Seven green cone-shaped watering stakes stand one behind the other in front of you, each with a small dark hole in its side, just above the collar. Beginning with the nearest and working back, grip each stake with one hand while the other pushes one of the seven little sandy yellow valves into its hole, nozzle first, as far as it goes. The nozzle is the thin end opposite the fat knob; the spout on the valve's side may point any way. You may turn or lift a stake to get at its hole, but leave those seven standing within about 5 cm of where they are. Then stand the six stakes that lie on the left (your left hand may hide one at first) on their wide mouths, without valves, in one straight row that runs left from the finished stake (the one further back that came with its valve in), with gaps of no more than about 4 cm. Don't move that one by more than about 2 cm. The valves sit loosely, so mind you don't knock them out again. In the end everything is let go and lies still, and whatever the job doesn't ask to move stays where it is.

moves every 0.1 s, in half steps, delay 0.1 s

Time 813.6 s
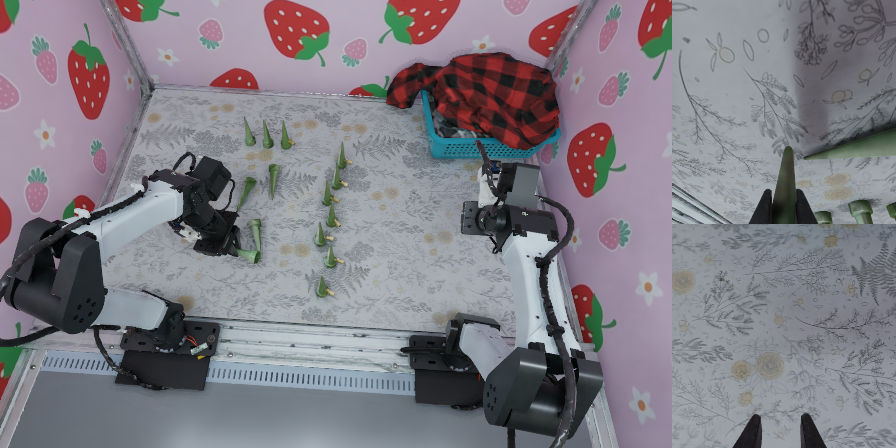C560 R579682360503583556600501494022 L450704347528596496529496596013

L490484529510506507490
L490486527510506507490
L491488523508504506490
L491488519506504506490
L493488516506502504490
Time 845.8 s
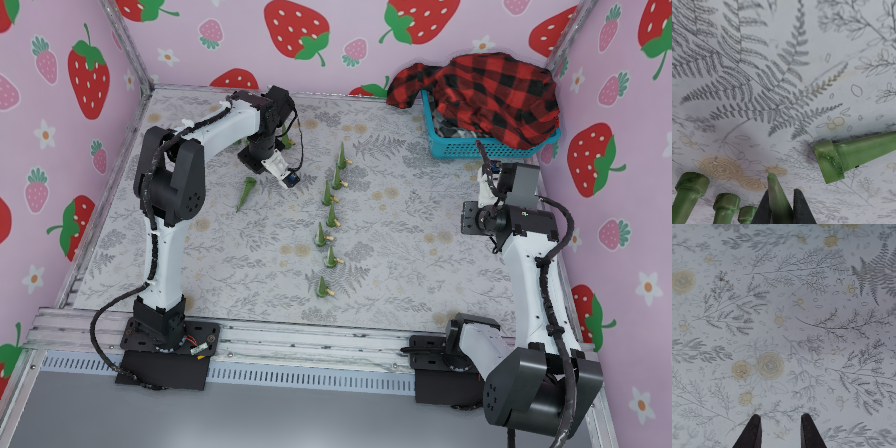C560 R579682360503583556600501494022 L456704407484597518437504422012

L510442503510502491490
L508442504510502493490
L508442506512500493490
L508446508512500493490
L506460506508500496490
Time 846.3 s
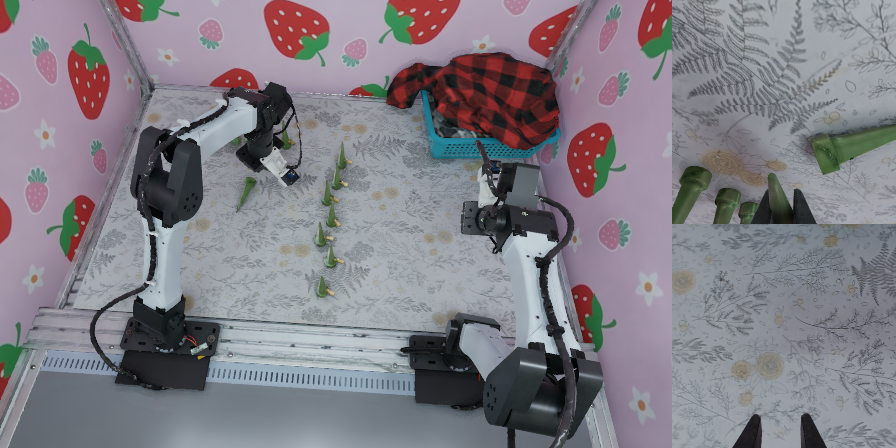C560 R579682360503583556600501494022 L456701407486597519437506423012

L504482502
L502504498
L500512496
L502512498
L500510498
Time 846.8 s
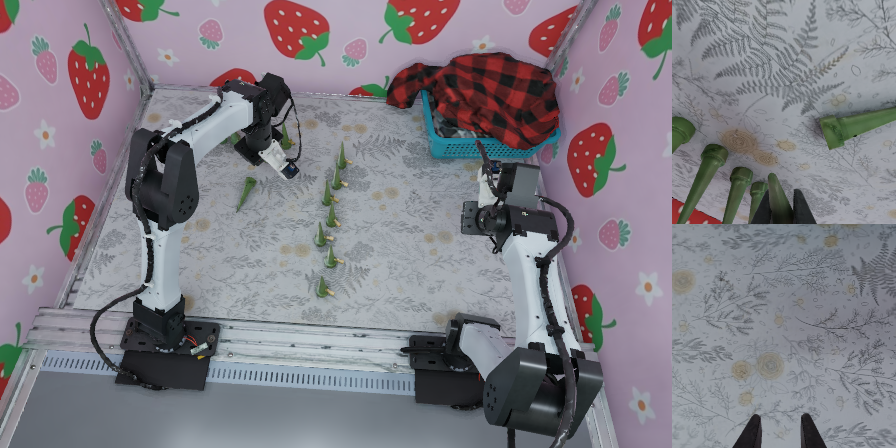C560 R579682360503583556600501494022 L457696408488597522437510423012

L500510498
L500510498
L500510498
L500510498
L498510500
L498510500
L486500507498498498490
L475492516498498496490
L460482528497492484490
L446472541498486474490
L443468547500480462490
L449470545497478456490
L460472540497480450490
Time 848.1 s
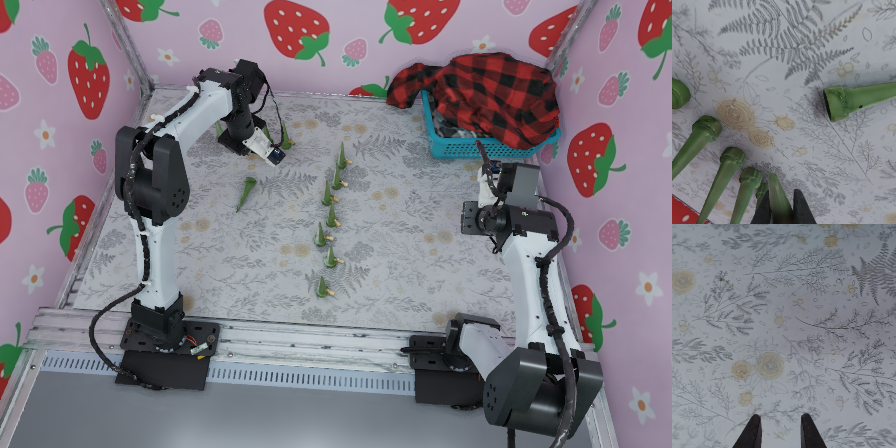C560 R579682360503583556600501494022 L447693413498598520446516417012

L468474542499480448490
L470478540497480446490
L470480540497480446490
L472480542499478444490
L472478540499476444490
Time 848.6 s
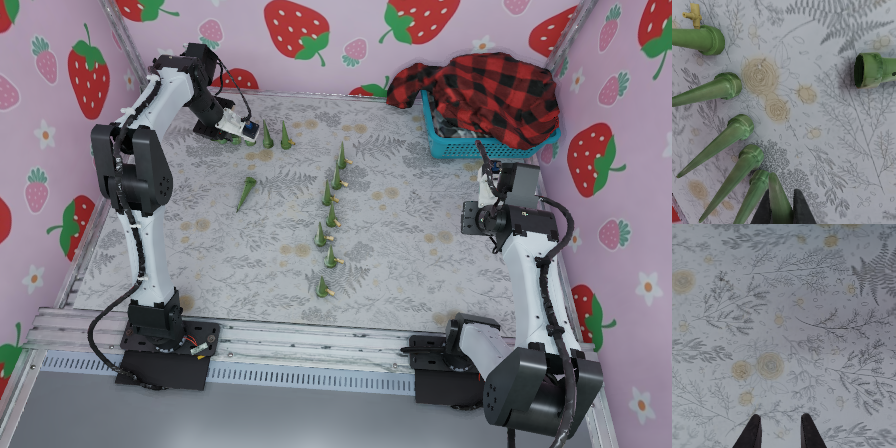C560 R579682360503583556600501494022 L436690421526595520469528409012

L474476540499476442490
L475476544501476442490
L473476544501474442490
L473478544500474440490
L473476548502474440490
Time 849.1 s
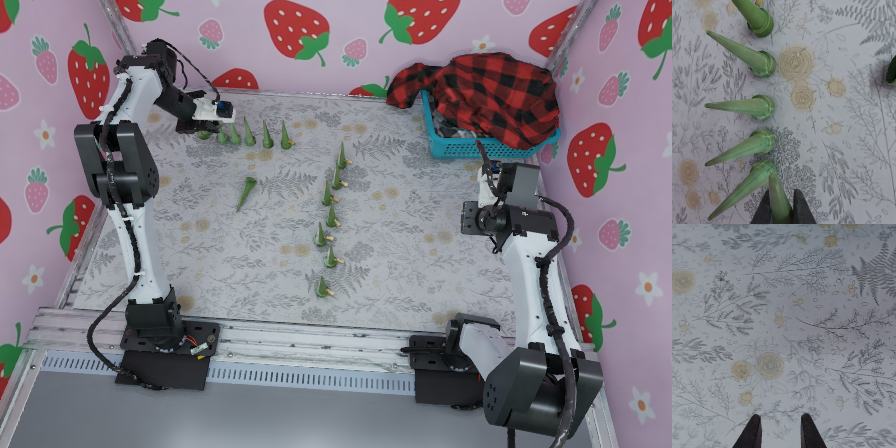C560 R579682360503583556600501494022 L426691427549584524495530405012

L473476552504474440490
L473476550505476444490
L475476548505478446490
L477476545507478447490
L477478543507478449490
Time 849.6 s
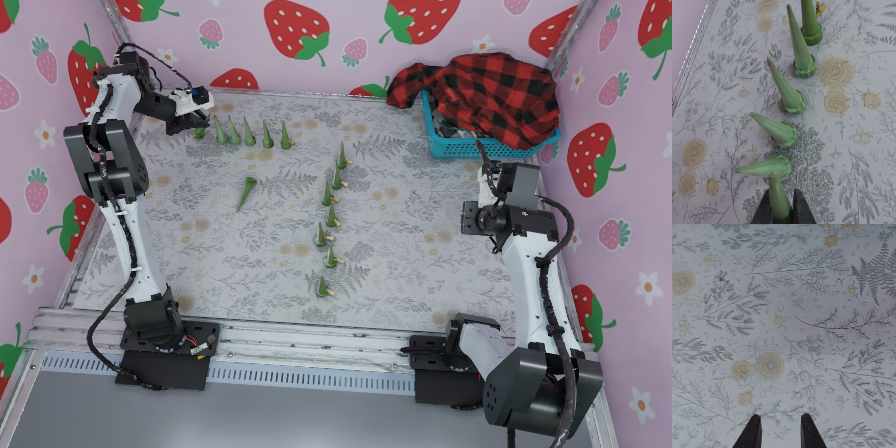C560 R579682360503583556600501494022 L419693434567567532520525405012

L478482539507480453490
L480492533505482456490
L482504529503484458490
L482506527503486458490
L481504525506486462490
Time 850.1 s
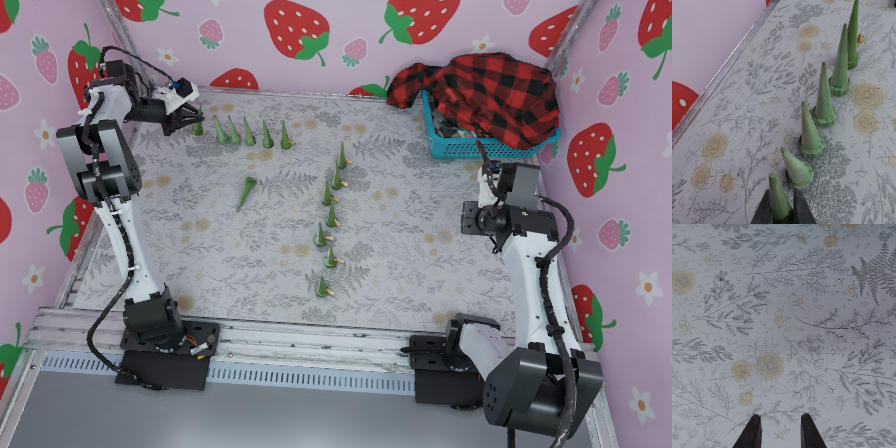C560 R579682360503583556600501494022 L415694438575552542538518409012

L481500523506488464490
L483498521506488468490
L485494523508490469490
L487500519508490473490
L487502517509492475490
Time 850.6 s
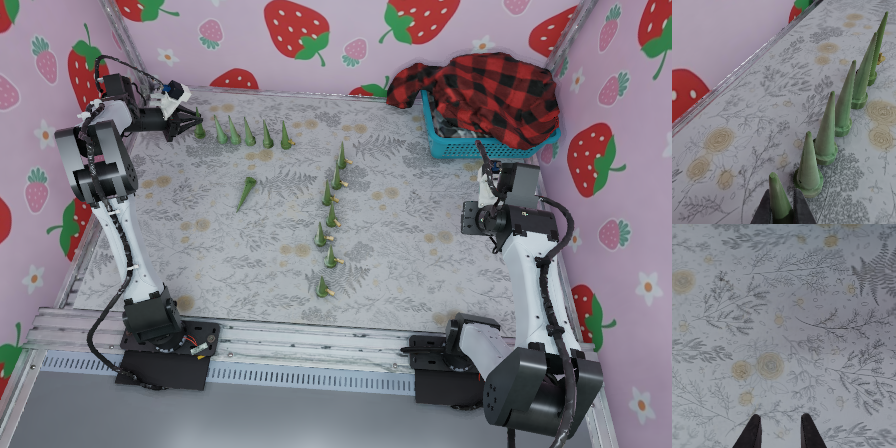C560 R579682360503583556600501494022 L413698441578540548549509413012

L487504513511494477490
L487502513511494479490
L489504511511496483490
L489506511509498485490
L490498509509500489490
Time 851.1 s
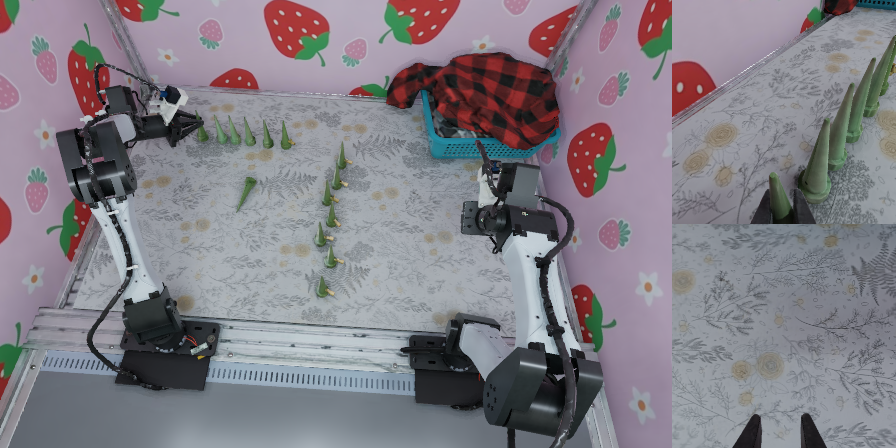C560 R579682360503583556600501494022 L413702442578533552554504416012

L490500505510500491490
L490502501510500491490
L492502500510500491490
L490502501508502494490
L490504501508502494490
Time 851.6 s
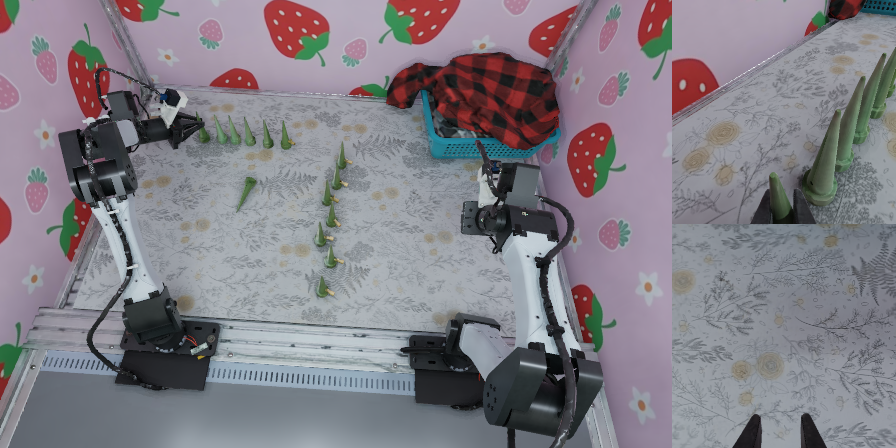C560 R579682360503583556600501494022 L413704443579531554556503417012

L490504501508502496490
L490506501508502496490
L492506500508502496490
L492504498506502496490
L492506498
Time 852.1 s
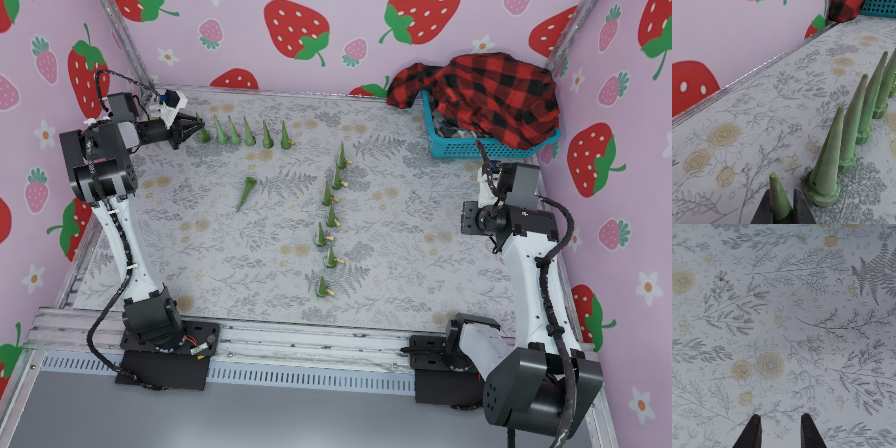C560 R579682360503583556600501494022 L413704443579529554555504417012

L492506496
L492504496
L492504498
L494504498
L496504498
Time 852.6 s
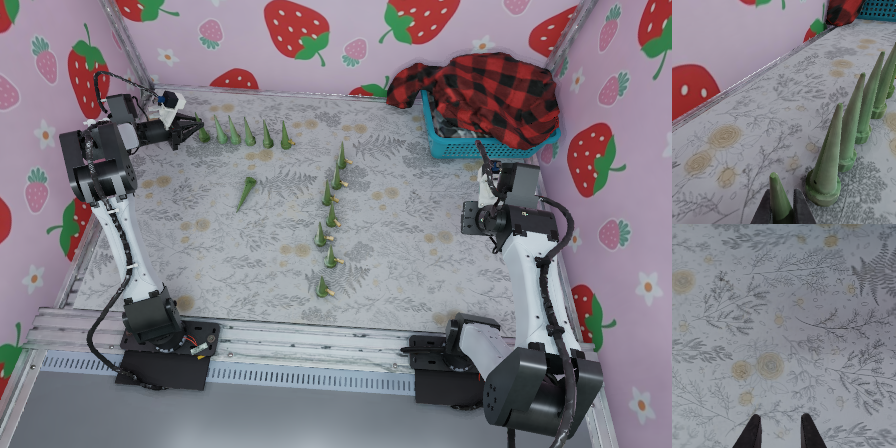C560 R579682360503583556600501494022 L412704443580526554554505416012

L498504500
L498504500
L498504500
L500504500
L498504500
L500504500
L500504500
L500504500
L500504500
hold
L500504500
L500504500
hold
L500504500
hold
L500504500
L498504500
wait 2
L500504500500498502519
L500506500500498502519
L492498494500498502516
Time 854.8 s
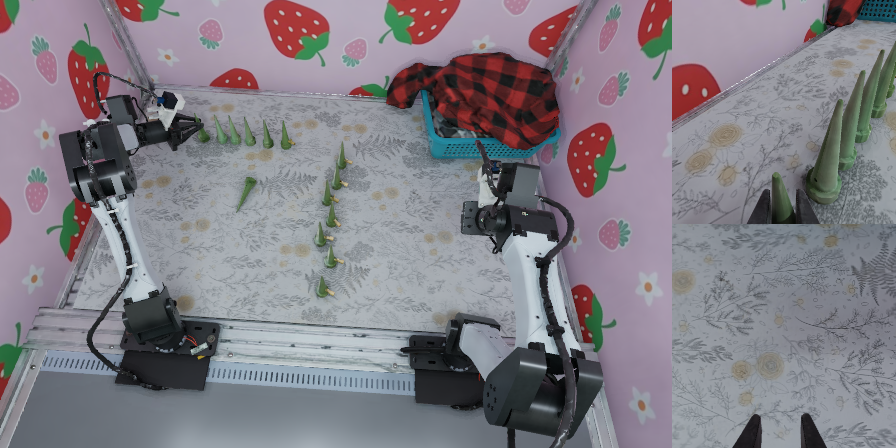C560 R579682360503583556600501494022 L412707442579528554556503417030

L486472493
L471444484508502500500
L462428472508504500500
L469418454504502504500
L480402441500502506500
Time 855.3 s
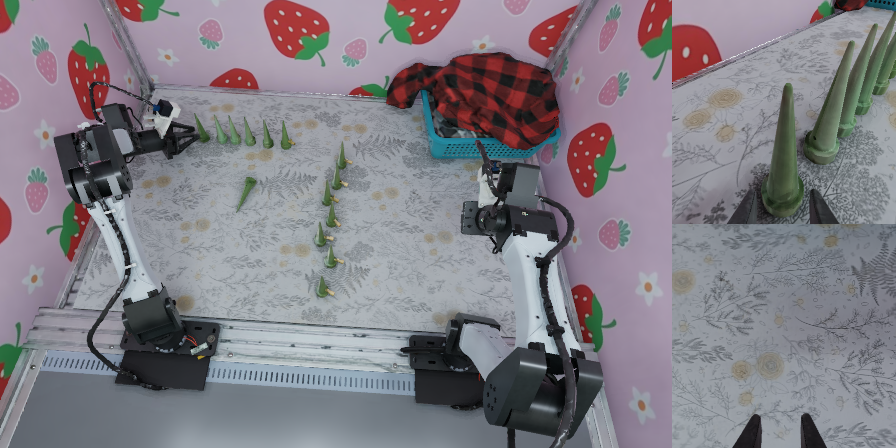C560 R579682360503583556600501494022 L406711438578532555559496419030

L510400431493500512500
L532414430485496517500
L548440431477492519500
L554458437471488520500
L561466446467488522500
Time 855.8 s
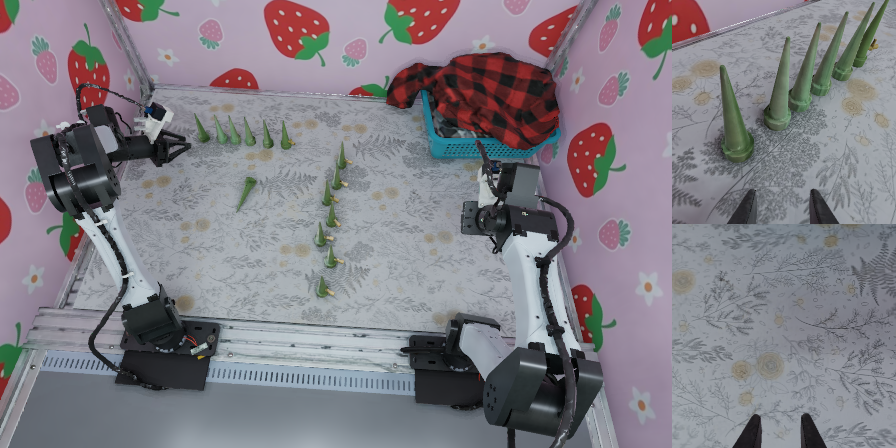C560 R579682360503583556600501494022 L407705424572546552564487424030

L559464452467486522500
L554462459469484524500
L552462457467480524500
L552462459467480526500
L552464459467478526500
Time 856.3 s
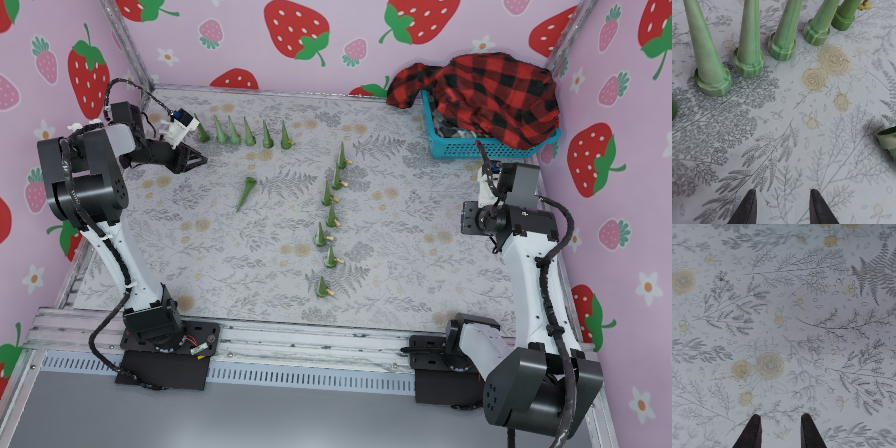C560 R579682360503583556600501494022 L420706411558571540573477436030

L548464459468478528500
L546464457468478528500
L544464459470478528500
L542460463472476530500
L540452472476476531500
